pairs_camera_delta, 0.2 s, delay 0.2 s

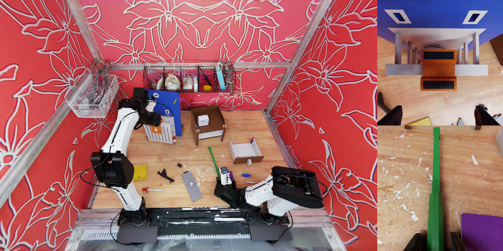R 179 300 865, -17 -25 95, 98 -16 13, 33. L -198 -19 824, 10 24 97, 98 13 -14, 78. Camera 862, -1 -66 -75

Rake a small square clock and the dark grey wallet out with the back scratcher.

R: position x=-2 y=+0 z=+0 rotation rx=-0.1 ry=-0.3 rz=+0.0 grip=-33 | L: rotation rx=+0.1 ry=+0.0 rz=+0.0 grip=+1
